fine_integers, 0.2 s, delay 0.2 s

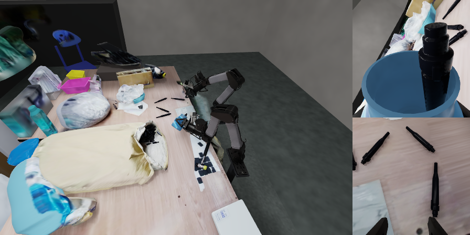R 253 -402 104, 75 -12 -65, -17 -99 -1, 49. L 353 -65 109, 73 -68 -4, -38 -36 -85, 83. Camera 461 783 954, -7 -73 -68, -100 9 0
25325,-40225,10384,27894,-2450,12855,4933,35269,-6492,10870,-13567,16568,-20416,8318

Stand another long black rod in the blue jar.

25506,-43855,7762,26749,-3744,13441,5006,35038,-6771,10866,-12197,17048,-19770,4192
